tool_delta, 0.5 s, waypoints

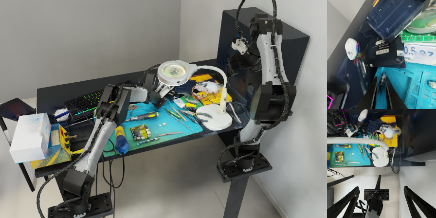R 291 535 930, -15 88 45, 95 0 32, 93. L -10 832 1171, 34 62 70, 63 40 -66, 18. Camera 854, 0 61 79, 100 0 0

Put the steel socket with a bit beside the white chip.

R500500500500500500501 L506498495501501499482
